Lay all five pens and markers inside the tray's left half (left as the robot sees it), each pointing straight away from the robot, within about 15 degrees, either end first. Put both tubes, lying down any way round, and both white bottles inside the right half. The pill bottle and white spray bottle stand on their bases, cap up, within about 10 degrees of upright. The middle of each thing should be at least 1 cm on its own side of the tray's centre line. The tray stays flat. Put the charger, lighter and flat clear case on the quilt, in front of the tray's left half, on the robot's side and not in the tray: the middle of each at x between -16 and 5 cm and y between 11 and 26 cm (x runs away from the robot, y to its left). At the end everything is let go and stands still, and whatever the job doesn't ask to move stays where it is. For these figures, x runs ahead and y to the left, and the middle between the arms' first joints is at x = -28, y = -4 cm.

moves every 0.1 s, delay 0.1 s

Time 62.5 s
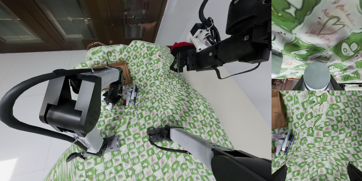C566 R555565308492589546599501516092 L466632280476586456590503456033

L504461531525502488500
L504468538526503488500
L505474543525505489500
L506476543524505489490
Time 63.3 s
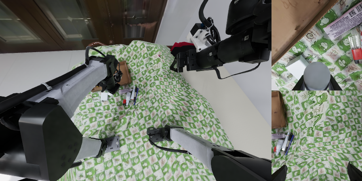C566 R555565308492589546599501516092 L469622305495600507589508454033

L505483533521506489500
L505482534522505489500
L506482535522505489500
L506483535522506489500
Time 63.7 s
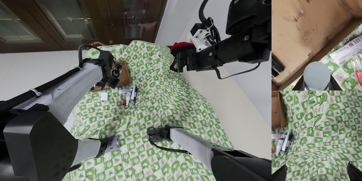C566 R555565308492589546599501516092 L470620318506595530588510454033

L506488536521505488500
L507493537520505487500
L506495523513505490500
L506498521511504490500
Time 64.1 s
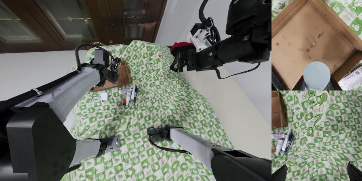C566 R555565308492589546599501516092 L471618331517584552588511454033

L506498526513503489500
L506496534517503487500
L506497533517503486500
L506498531516504485500
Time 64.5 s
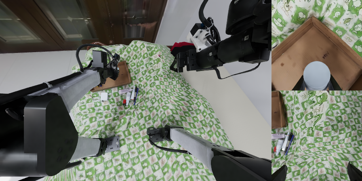C566 R555565308492589546599501516092 L473616343526568568588512454033

L506499530515504485500
L506498532515504485500
L506498532515504485500
L505510527515504484500
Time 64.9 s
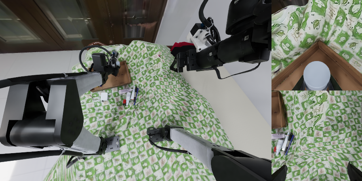C566 R555565308492589546599501516092 L474616355536548580588511454033

L504519522516504483500
L506531510507503487500
L508538500498502492500
L508527498498501496500
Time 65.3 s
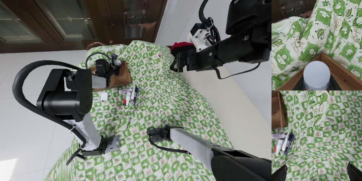C566 R555565308492589546599501516092 L476625361542532585589506454033

L508514501
L507511501
L507512500
L506510499
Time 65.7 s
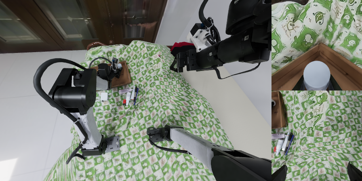C566 R555565308492589546599501516092 L476629361542530586589505455033

L505511499
L504514497
L504517497
L504519496
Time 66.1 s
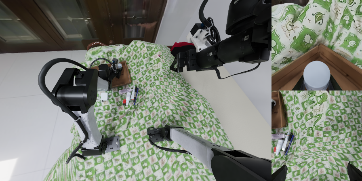C566 R555565308492589546599501516092 L476629361542527586589506455033

L504520496496501500500
L504520495496501500500
L504520495495500500500
L504520495495500500500
